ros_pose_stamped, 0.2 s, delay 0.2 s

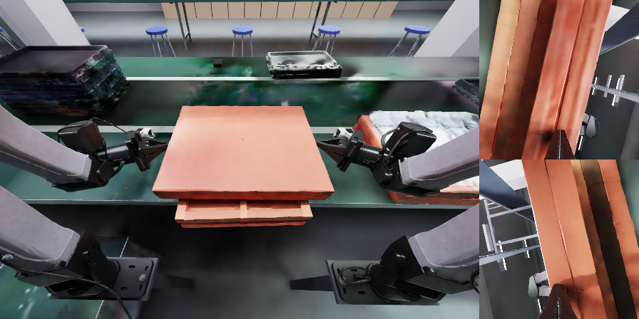R 315 -219 117, 43 90 -3, -21 6 -98, 0. L 313 219 109, 38 -92 -7, 23 2 97, 0. Camera -15 2 463, 61 1 -79, 1 -100 -1
right_pose: {position: {x: 0.3152, y: -0.2186, z: 0.1175}, orientation: {x: -0.679, y: 0.233, z: -0.079, w: 0.691}}
right_gripper: {position: 0.0000}
left_pose: {position: {x: 0.3130, y: 0.2189, z: 0.1093}, orientation: {x: 0.696, y: 0.222, z: 0.059, w: 0.681}}
left_gripper: {position: 0.0000}

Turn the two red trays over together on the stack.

right_pose: {position: {x: 0.3042, y: -0.2108, z: 0.1114}, orientation: {x: -0.684, y: 0.209, z: -0.067, w: 0.696}}
left_pose: {position: {x: 0.3046, y: 0.2129, z: 0.1015}, orientation: {x: 0.700, y: 0.201, z: 0.054, w: 0.683}}
